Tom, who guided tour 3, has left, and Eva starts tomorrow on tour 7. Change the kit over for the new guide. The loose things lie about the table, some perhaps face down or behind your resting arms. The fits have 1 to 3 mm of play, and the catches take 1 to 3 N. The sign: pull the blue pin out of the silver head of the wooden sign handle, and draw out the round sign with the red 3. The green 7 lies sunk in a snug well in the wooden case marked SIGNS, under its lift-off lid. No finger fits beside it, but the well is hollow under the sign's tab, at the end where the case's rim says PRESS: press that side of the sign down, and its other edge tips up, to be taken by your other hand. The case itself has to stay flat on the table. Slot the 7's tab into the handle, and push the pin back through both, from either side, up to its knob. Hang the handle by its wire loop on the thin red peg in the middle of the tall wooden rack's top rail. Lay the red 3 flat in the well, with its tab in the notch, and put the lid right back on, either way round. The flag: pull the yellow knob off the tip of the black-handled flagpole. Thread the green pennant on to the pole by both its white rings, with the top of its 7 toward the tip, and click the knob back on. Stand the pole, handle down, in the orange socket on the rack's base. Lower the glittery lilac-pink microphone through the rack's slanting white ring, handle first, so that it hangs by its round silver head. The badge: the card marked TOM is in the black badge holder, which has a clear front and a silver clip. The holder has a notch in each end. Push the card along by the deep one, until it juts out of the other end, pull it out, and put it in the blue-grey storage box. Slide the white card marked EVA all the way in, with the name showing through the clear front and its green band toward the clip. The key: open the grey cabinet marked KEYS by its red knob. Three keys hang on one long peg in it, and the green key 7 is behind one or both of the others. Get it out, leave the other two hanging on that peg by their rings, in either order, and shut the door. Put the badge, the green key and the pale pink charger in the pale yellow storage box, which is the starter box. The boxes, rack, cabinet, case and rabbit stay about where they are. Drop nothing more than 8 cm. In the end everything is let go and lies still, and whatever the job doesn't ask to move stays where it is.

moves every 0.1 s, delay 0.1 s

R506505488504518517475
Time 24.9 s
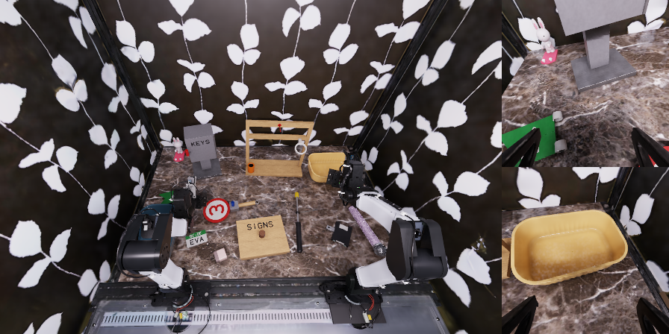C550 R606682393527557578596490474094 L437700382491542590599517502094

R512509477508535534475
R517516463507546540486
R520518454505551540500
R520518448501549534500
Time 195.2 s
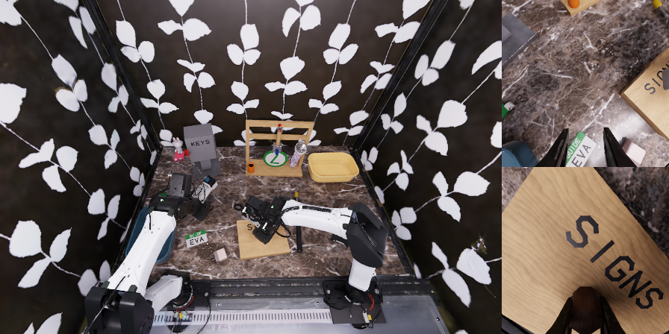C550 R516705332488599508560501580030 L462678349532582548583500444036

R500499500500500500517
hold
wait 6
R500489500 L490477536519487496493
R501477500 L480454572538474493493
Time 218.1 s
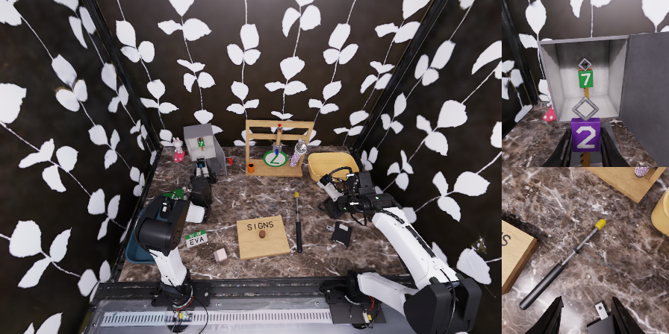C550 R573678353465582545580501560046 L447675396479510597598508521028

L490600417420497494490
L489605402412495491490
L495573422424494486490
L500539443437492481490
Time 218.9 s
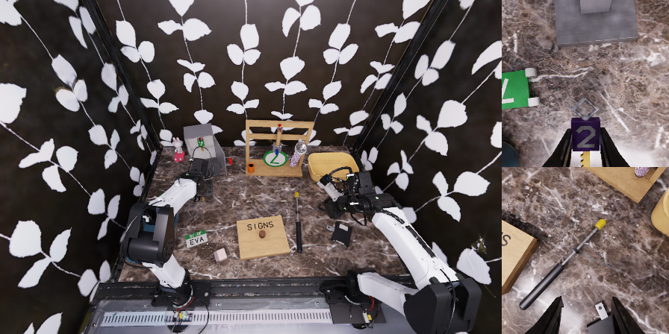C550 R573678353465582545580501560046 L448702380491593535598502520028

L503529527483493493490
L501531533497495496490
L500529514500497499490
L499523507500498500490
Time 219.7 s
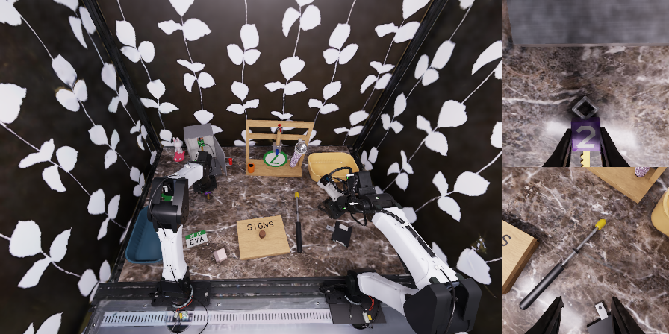C550 R573678353465582545580501560046 L449716390496597522597498526028

L497504494497499501490
L498504494497499501490
L498504494497499501490
L498503494497499501490
L498503495497499501490
L498503495497499501490
L498502496
L498500497
L498499499
L498498501
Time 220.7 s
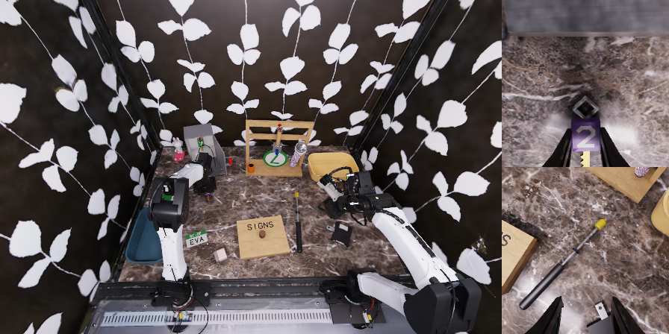C550 R573678353465582545580501560046 L449717388496598520597499526028

L498498501
L499498502
L499498502
L500498502
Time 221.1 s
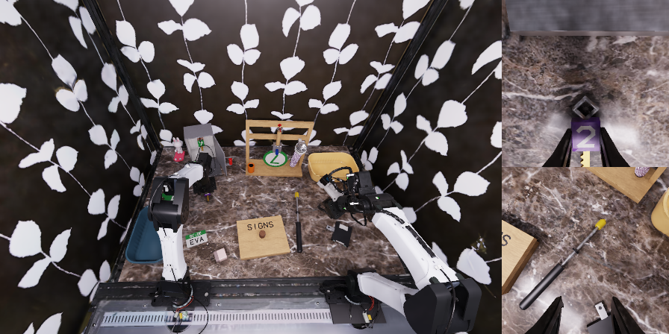C550 R573678353465582545580501560046 L449717388495598520596500526028

L500498502
L500498502
L500498502
L500498502
L500498502
L501498502
L501499501
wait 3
L500500501501500500519
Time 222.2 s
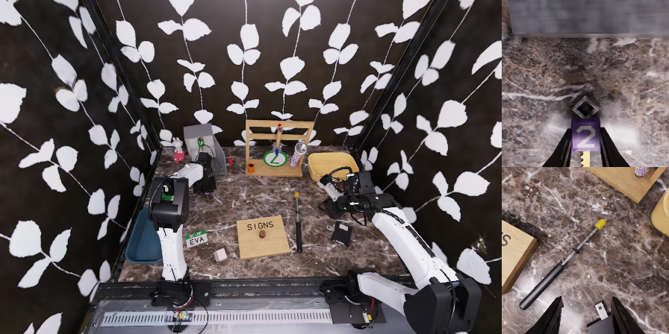C550 R573678353465582545580501560046 L449717389495598520596500526028

L500500500500500500519
L500500500500500500513
hold
hold
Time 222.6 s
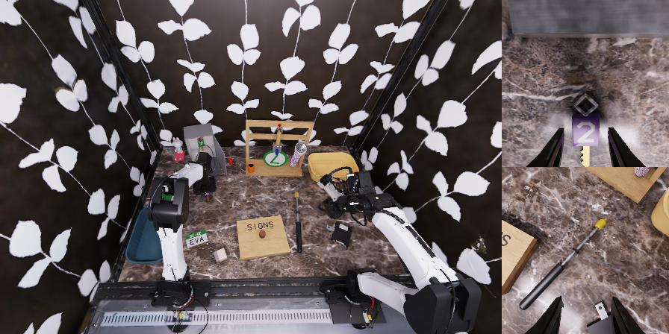C550 R573678353465582545580501560046 L449717389495598520596500526045

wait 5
L500488500
L500476499
L500465499503501500500
L500457499506501501500
L499451497519503503500
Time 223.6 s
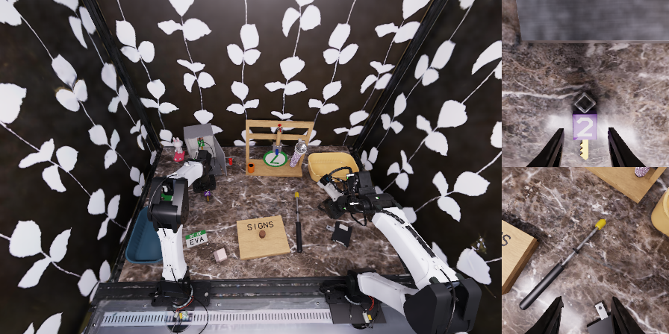C550 R573678353465582545580501560046 L449712389495598521596499526045

L499448497530505505500
L500434509549506507500
L503418530565507509500
L503402540575505511500
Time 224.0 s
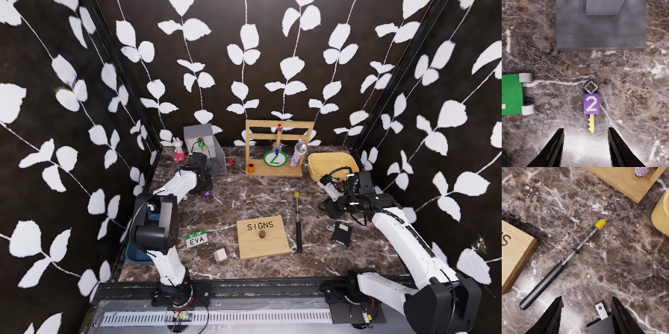C550 R573678353465582545580501560046 L447697385490585552597497523045

L501389540579501511500
L498394528573498512500
L496400516568496512500
L496412509562495511500
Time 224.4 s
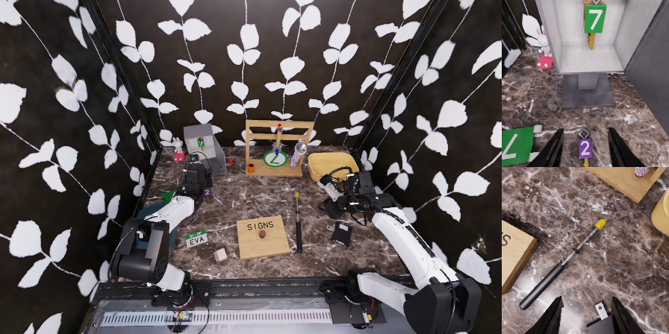C550 R573678353465582545580501560046 L447679393484538591598497519045

L497419505559494510500
L498432512553493508500
L500447515547493507500
L503466524537494507500
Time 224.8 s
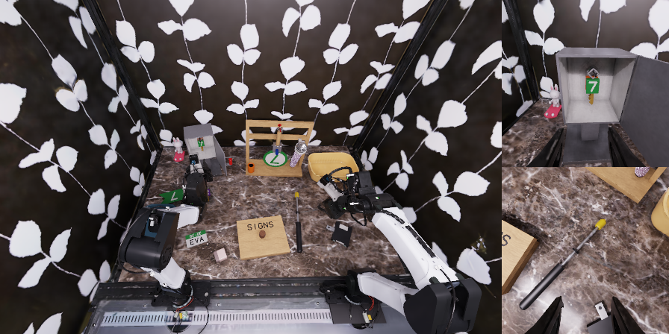C550 R573678353465582545580501560046 L445668399477496597597499523045

L505474532530495506500
L506483525518497504500
L506498514506500503500
L505499502
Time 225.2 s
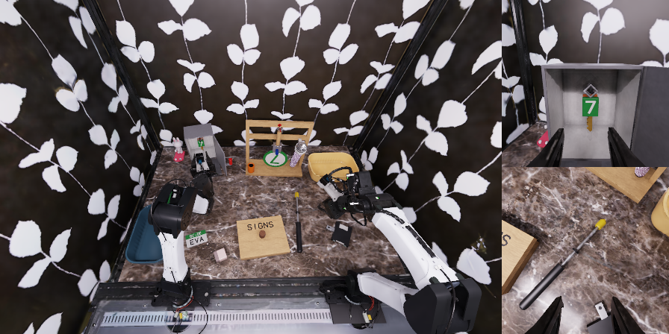C550 R573678353465582545580501560046 L446669410473480594596500528045

L505497500
L505497500
L505497500
L505497500
L505497500
L505497500
L504497500
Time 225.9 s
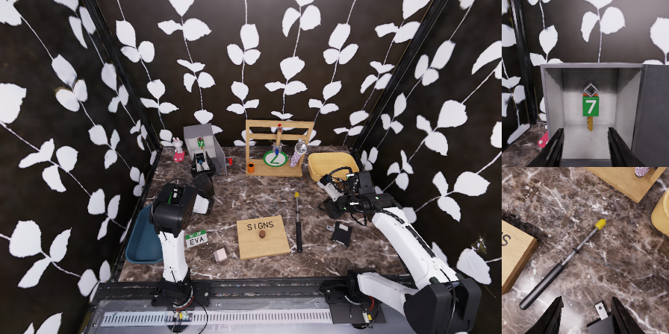C550 R573678353465582545580501560046 L446668410473480594596500528045

L503497500
L502498500
L502499500
hold
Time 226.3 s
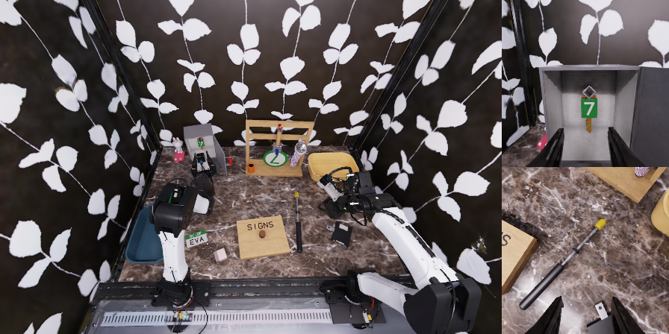C550 R573678353465582545580501560046 L446668410473479594596501528045

hold
hold
hold
hold
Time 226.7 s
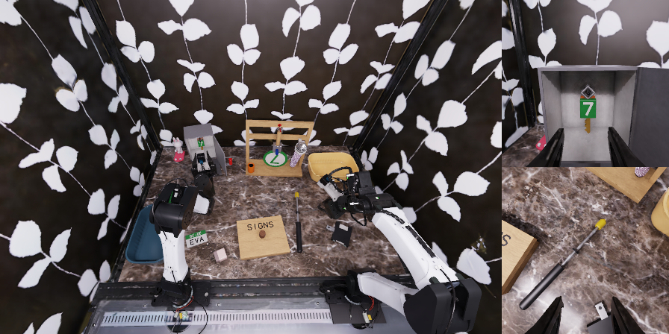C550 R573678353465582545580501560046 L447668410474478594596501527045

L497503512
L495505524
L493508533498500500500
L491512535496500500500
L488512531495499500500
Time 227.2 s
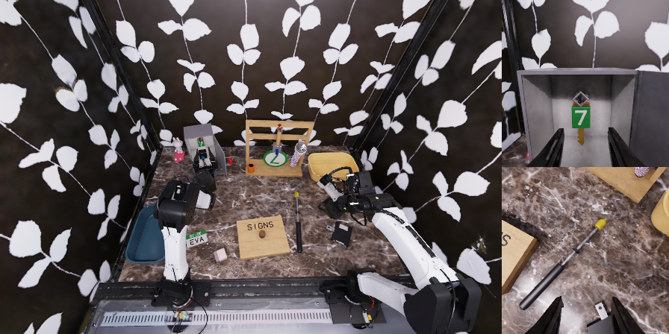C550 R573678353465582545580501560046 L447667418475476594597500526045

L489512527495499500500
L491510522495500499500
L492508520495500499500
L492507513496500499500
